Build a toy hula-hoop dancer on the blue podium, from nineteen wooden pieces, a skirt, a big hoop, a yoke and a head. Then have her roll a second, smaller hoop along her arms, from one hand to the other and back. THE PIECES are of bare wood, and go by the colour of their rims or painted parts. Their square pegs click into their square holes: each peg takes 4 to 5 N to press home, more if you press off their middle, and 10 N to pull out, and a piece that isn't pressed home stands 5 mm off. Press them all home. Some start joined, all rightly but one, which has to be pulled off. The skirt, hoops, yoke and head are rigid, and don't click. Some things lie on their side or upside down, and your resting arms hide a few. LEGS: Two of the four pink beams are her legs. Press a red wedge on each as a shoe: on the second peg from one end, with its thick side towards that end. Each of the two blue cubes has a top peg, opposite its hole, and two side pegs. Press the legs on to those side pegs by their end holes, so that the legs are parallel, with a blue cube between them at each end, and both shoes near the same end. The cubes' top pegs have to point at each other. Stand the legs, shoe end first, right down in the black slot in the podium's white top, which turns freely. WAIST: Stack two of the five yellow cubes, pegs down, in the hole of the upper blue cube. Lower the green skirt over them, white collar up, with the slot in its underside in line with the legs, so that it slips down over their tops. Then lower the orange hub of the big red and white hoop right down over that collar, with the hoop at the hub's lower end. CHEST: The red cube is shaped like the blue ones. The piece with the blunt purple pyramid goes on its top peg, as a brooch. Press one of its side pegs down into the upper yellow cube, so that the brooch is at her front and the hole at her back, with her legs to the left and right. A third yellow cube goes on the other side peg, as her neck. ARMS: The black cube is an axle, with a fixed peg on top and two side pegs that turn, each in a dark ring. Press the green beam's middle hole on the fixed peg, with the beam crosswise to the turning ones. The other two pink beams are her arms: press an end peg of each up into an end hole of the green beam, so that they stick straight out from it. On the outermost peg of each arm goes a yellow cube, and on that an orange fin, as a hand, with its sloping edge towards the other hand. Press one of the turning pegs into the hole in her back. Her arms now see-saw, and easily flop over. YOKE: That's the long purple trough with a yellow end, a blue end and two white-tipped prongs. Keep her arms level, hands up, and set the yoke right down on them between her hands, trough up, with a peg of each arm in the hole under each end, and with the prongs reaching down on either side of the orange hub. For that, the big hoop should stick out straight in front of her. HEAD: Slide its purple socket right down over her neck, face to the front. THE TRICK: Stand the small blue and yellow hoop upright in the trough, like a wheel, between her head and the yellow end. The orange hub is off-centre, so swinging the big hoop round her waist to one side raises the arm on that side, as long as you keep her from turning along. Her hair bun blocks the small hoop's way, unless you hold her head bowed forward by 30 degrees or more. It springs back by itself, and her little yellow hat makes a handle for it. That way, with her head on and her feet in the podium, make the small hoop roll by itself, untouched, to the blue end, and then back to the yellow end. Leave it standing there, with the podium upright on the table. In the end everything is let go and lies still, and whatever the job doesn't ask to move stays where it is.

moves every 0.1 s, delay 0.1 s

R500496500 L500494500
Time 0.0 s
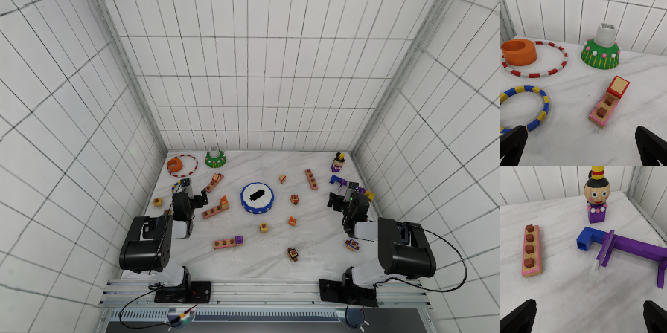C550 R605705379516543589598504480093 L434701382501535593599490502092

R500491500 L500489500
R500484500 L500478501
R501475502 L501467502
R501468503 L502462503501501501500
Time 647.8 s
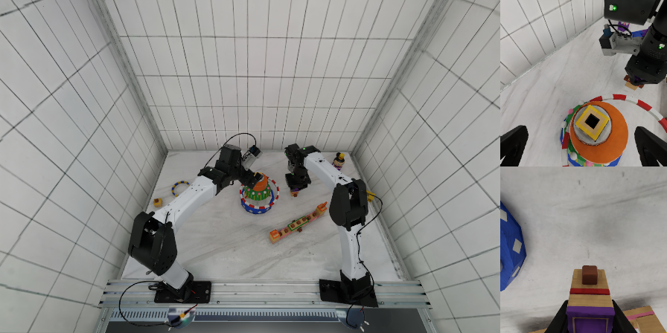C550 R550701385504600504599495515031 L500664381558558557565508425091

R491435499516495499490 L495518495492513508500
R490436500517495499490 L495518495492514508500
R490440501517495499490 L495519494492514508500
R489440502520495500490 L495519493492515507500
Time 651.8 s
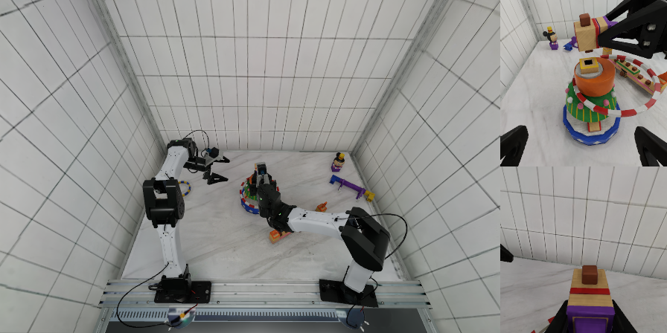C550 R507661380492506599599493508031 L471670385594535501498510400091

R499489499506500508490 L503509494490500496500
R499493500505500507490 L503509494491500496500
R499496500504500506490 L502509495491500497500
R498495500504500506490 L502509495491500497500
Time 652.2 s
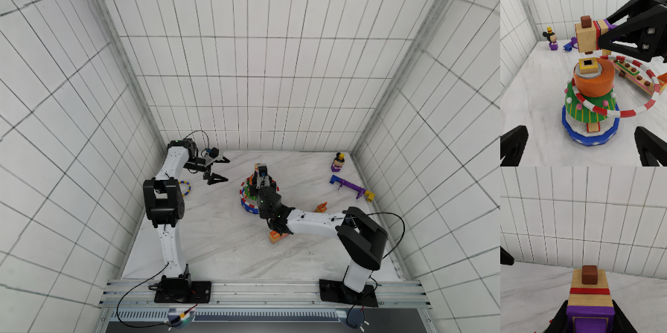C550 R507663380492504600600496508031 L471670385594535501498509400091

R499494500504500506490 L502508495491500497500
R499494500504500506490 L502508495492500497500
R499492500504500506490 L502508495491500497500
R498490500504500505490 L502508495492500497500
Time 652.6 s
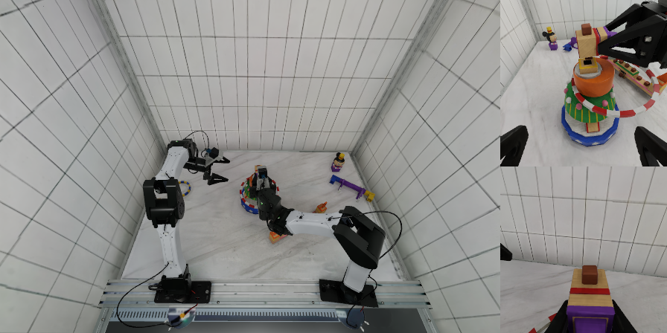C550 R507665380492503600600496508031 L471670385594535501498508400091

R499488500504500505490 L502508495492500497500
R499488500504500505490 L502508495492500497500
R499488500503500505490 L502508496492500497500
R499489500503500505490 L502508496492500497500
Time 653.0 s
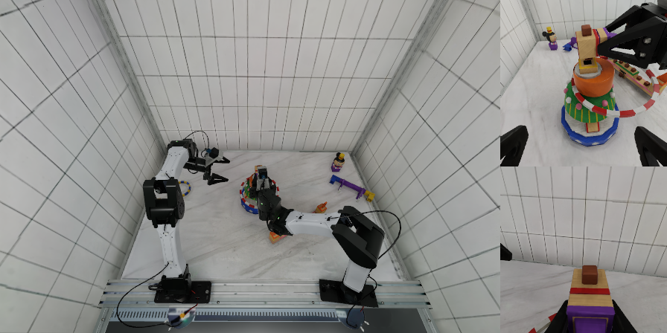C550 R507665380492503600600497508031 L471670384594535501498508400091

R498489500503500505490 L502508496492500497500
R498489500503500505490 L502507496493500498500
R498489500503500505490 L502506496493500498500
R498489500503500505490 L502506496494500498500
R498489500503500505490 L502506496494500498500
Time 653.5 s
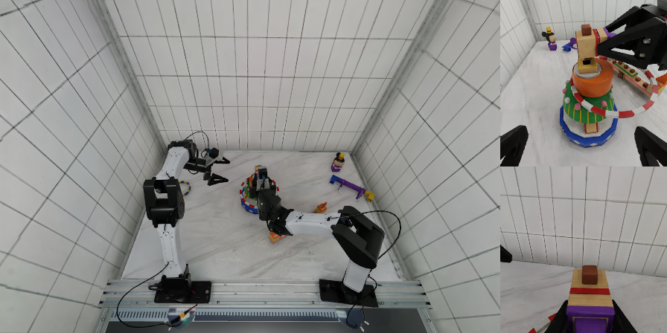C550 R507665380493503600600497508031 L472670384594534500498507400091

R499489500503500505490 L502506497494500498500
R499490501502500504490 L502505497494500498500
R499493501502500503490 L502505497494500498500
R499494501 L502505497494500498500
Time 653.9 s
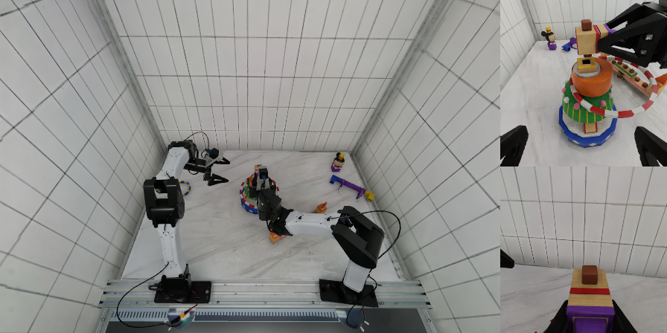C550 R507664380493501600600499507031 L472671384594534500498506400091

R499494501 L502505497495500498500
R499494501 L502505497495500498500
R499495501 L501505497495500499500
R499495501 L501504498495500499500
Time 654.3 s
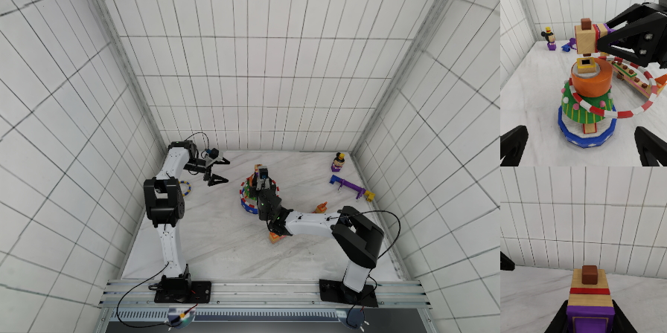C550 R507664380493500600600500507031 L472671384594533500498505400091

R499495501 L501504498495500499500
R499495501 L501504498496500499500
R499496501 L501503499496500499500
R499496501 L501503499496500499500
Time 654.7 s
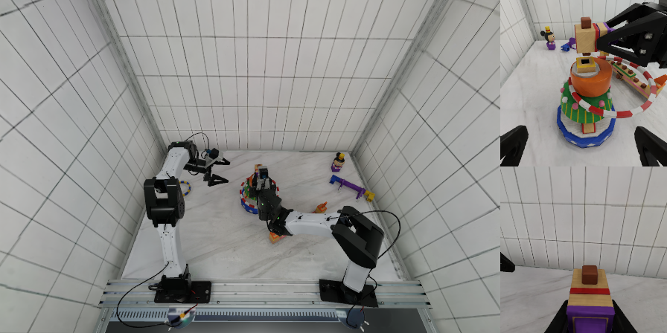C550 R507663380493500600600500507031 L472671384594533499498504400091

R499496501 L501503499496500499500
R499496501 L501503499497500499500
R499496501 L501502499497500499500
R499496501 L501501499
R499497500 L501501499
hold
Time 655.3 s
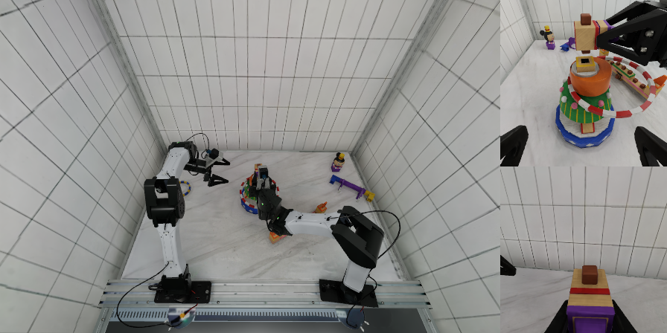C550 R507663380493500600600500507031 L472672384594533499498503400091

hold
hold
hold
hold
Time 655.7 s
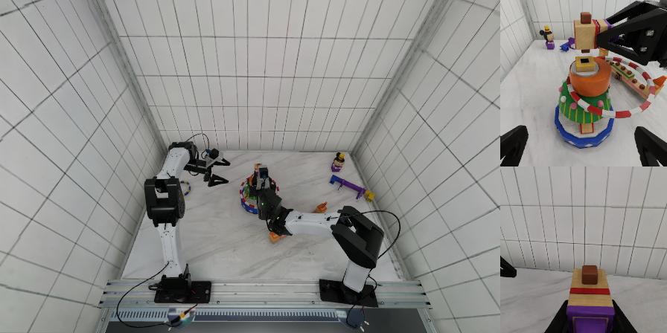C550 R507663380493500600600501507031 L472672383595533499498502400091

hold
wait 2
R501503501
R502505502
R503508503
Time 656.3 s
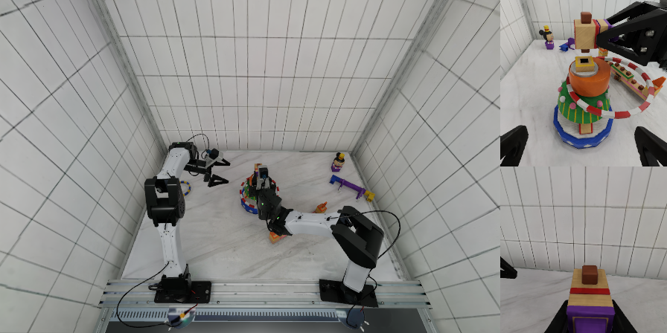C550 R507662380493499600600501507031 L472672383595532498498501400091

R503510503
R503510502
R503510501
R503510501
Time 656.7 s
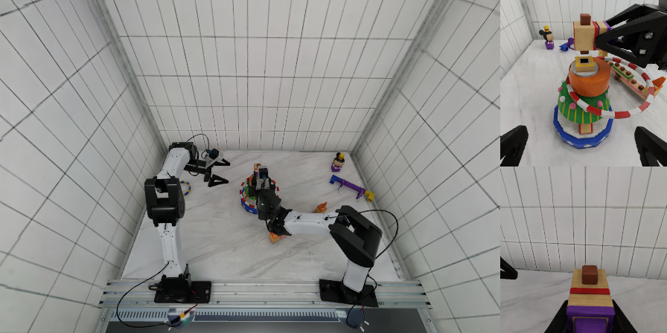C550 R506663380493498600600502507031 L472672383595532498498501400091

R504511501
R503512501
R504512501498500497490
R503512501498500497490
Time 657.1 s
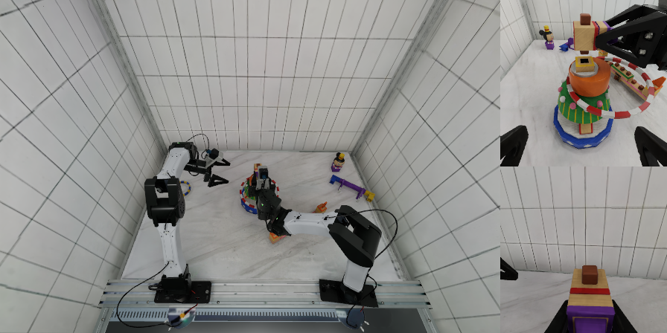C550 R506663380493498600600503507031 L472672383595532498498501400091

R504512501498500497490
R504512501498500497490
R504512501
R504511500
R504511500
R504511501
R505511501
R504511501
R504511501
R504511501
R504511501
R504511501
R503510500
R502506501
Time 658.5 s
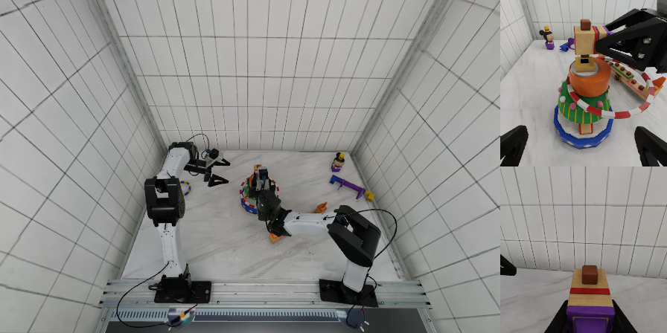C550 R506665380493499600600501507031 L472672383595532499498501400091

R502503501
R502501501
R502501501
R502501501
R502501501
R502500501
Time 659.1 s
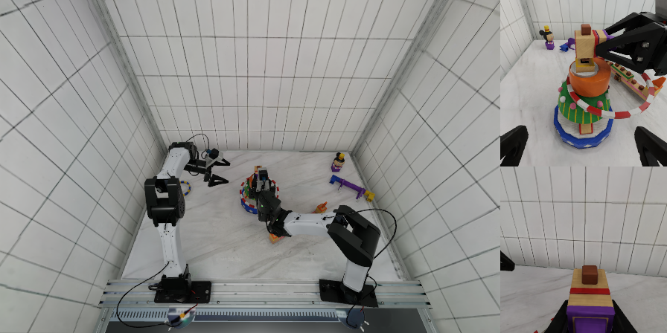C550 R507666380493500600600500507031 L472672383595532499498501400091

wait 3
R501500501
R501500501500499501490
hold
R500500500
R499499500
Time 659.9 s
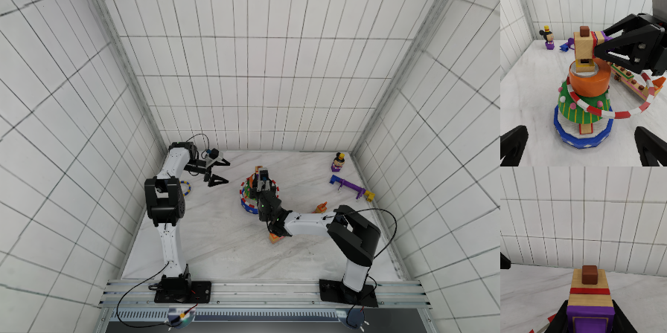C550 R507667380493500600600500507031 L472672383595532499498501400091

R499499500
R500501500501498501490
R500503500
R500504500
R499506501500498500490
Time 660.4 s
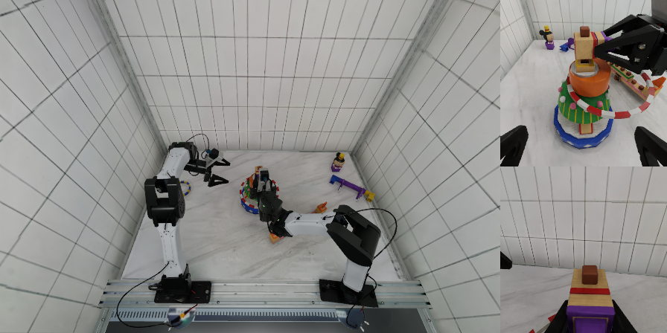C550 R508667380492499600600501508031 L472672383595532499498501400091

R499519501497498496490
R500532500495499493490
R500542499492499489490
R501551499489499486490
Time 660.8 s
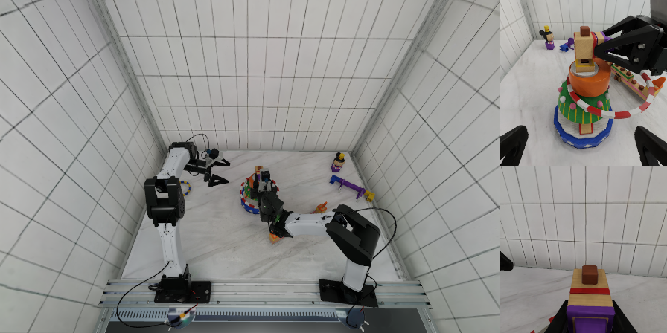C550 R508667380491498600600503509031 L472672383595532499498501400091

R501550499489499485490
R501549499489499485490
R500549499488500484490
R500549499488500484490
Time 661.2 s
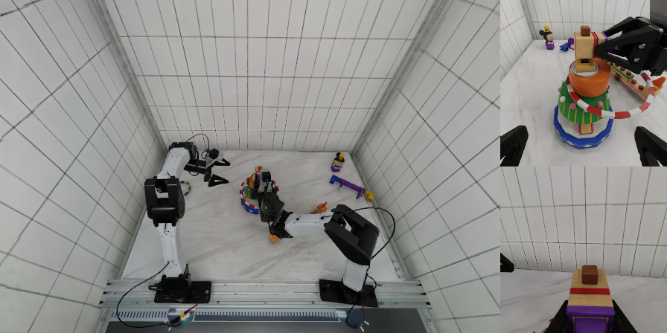C550 R508667380490496599599504510031 L472672383595532499498501400091

R500549499488500484490
R500549499488500484490
R500536500490500487490
R499523500493500490490
R498511500495500493490
R498499501497500496490
R498500501497500496490
R498501500497500496490
R499504500497500496490
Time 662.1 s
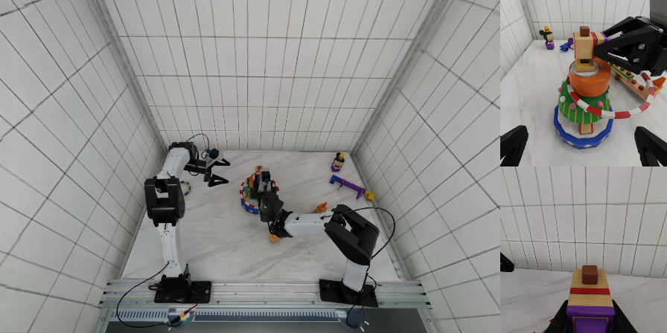C550 R508667381490497599599503510031 L472672383595532499498501400091

R499508500497500496490
R499510500497499496490
R499511500497500496490
R499511500497500496490
R499510500497500496490
R499510500497500496490
R499511500497500496490
R499510500497500496490
R499510500497500496490
R499510500497500496490
R499511500497500496490
R499510500497500496490
R499510500497500497490
R499510500497500497490
R499510500497499497490
R499510500497499497490
R499504500497499497490
R500499500497500497490
R500493500497500497490
R500488501497500497490
R499488499498499498490
R498488498
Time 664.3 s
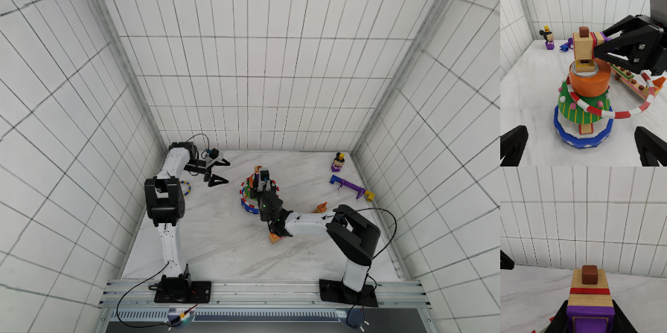C550 R507667381490499599599501510031 L472672383595532499498501400091

R499487497
R499487497
R499487497
R499487498
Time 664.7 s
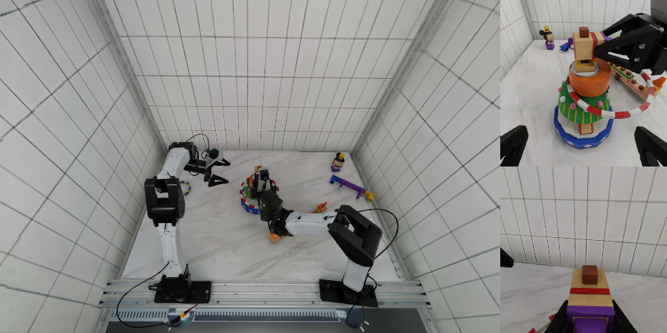C550 R507667381490501599599499510031 L472672383595532499498501400091

R499487498
R498487498
R498487498
R498487498
R499487498
R498487498
R499487498
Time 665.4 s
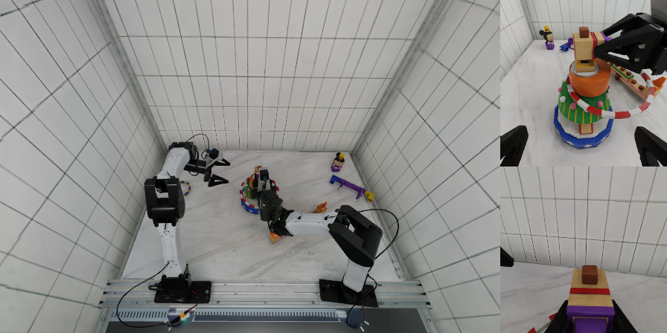C550 R507667381490501599599499510031 L472672383595532499498501400091

R499487498
R499487499502500503490
R499487499502500503490
R500486499502500503490
R500489499502500503490
R500492499502500503490
R500494499502500503490
R500497499502500503490
R501499499502500503490
R501501500502501503490
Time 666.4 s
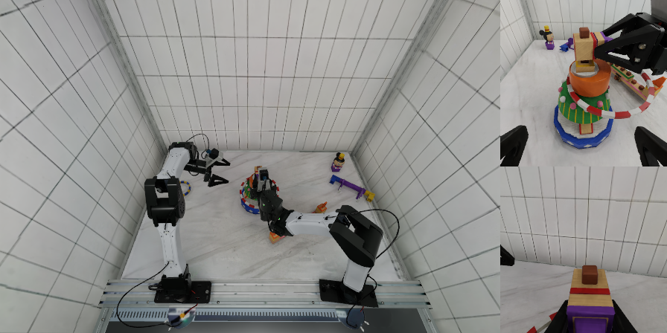C550 R507667381489501599599499511031 L472672383595532499498501400091

R500503499502500503490
R499504499
R500505499
R499505499
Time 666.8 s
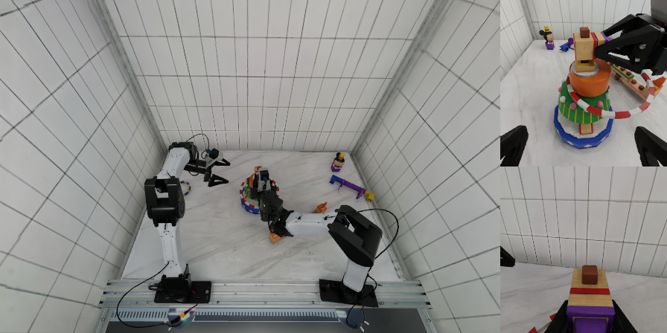C550 R507667380489500599599500511031 L472672383595532499498501400091

R499505499
R499505499
R499505499
R499505499
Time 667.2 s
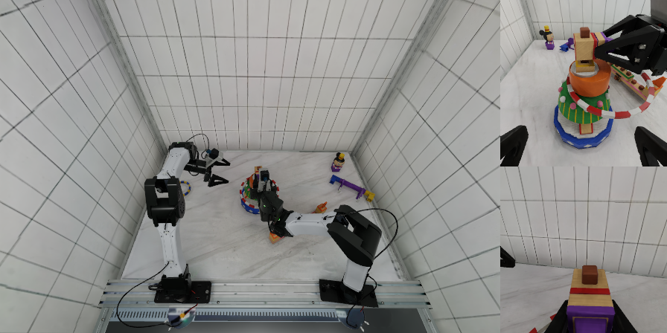C550 R507667380489499599599501511031 L472672383595532499498501400091

R500505500
R500504500
R500502500
hold
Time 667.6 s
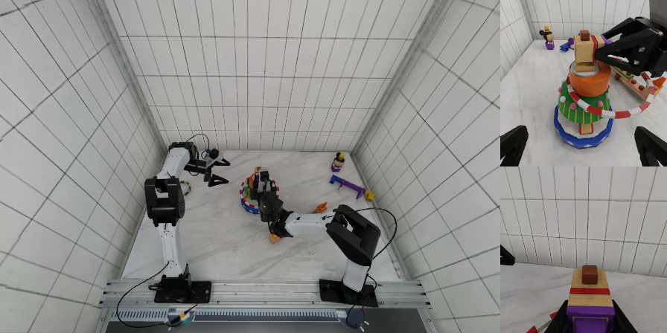C550 R507668380489500599599500511031 L472672383595532499498501400091

hold
R500516498498502497490
R500532498495503493490
R501532499495503493490
R503542498491503488490
R504551497488502484490
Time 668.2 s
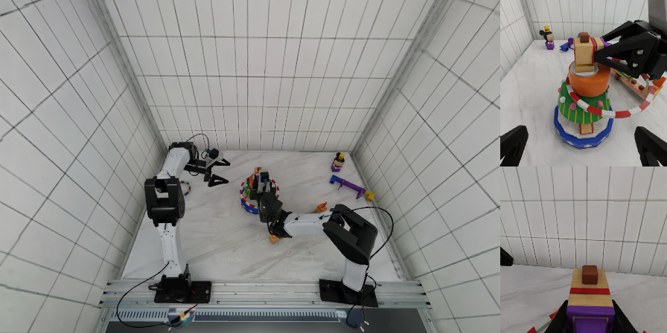C550 R507669381490498600600502510031 L472672383595532499498501400091

R504549496488502484490
R503547497489501485490
R503547497489501485490
R503547497489501485490
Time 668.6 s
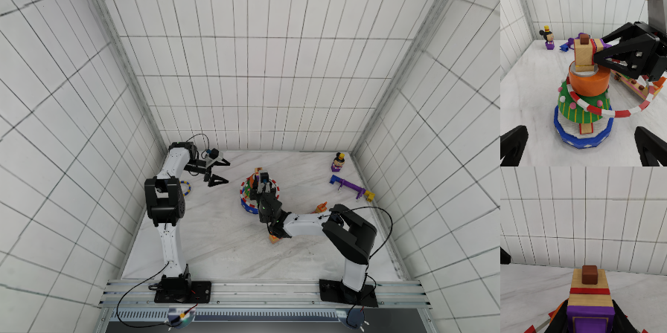C550 R507670381491499600600501509031 L472672383595532499498501400091

R503546497489501485490
R503546497489501485490
R502532497492501489490
R501517498495501493490
R501503498497501497490
R500489499500501500490
R500491499
R500491499
R500494499
R500497499
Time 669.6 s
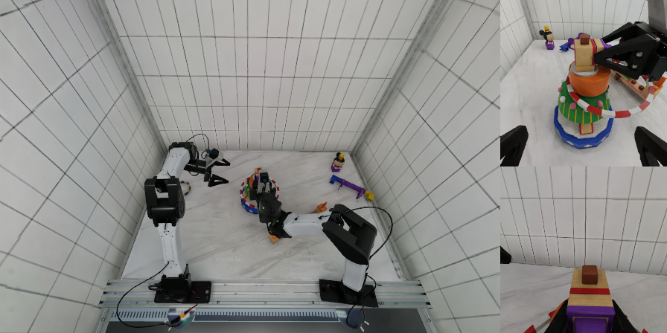C550 R507670380491499600600501509031 L472672383595532499498501400091

R501500499
R501501499
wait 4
R501500500500501500540 L494505500499500504460
R501500500500501500540 L487510501498499508460
R501496499500500500536 L476518502496498515460
R500492497500500500505 L467526503495497520478
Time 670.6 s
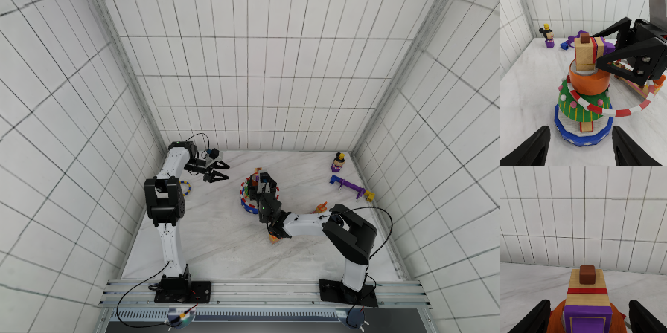C550 R507670380492499600600501508069 L471672384594535499498501400048

R500486496 L459532503493496524487
R500480494 L456535501492495527500
R499478494 L467528498492496521500
R500470494 L466527498492496521500
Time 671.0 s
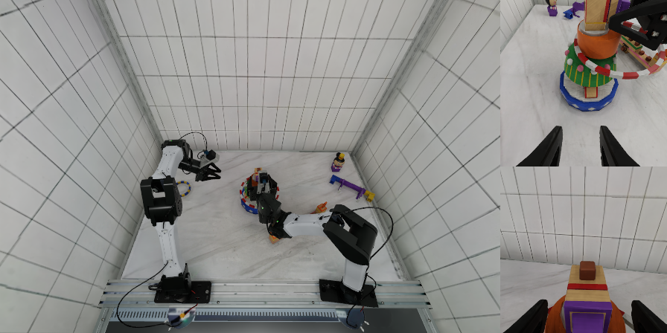C550 R508670380493501600600499507072 L460679386585553502502499400031

R500467494 L463528499492495523500
R500470495 L469523500493496519500
R499468495502499503500 L464525500493494520500
R499469495501499503500 L461527500492493522500
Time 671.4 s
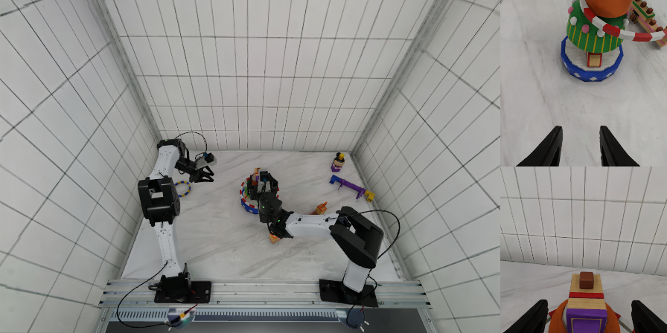C550 R508666378493501600600499508072 L452684386573568502507496400031

R499473496 L467523500494494518500
R500474496502500503500 L463524502494493520500
R500477496502500503500 L459526503494492522500
R500479497502500503500 L466522502495494519500
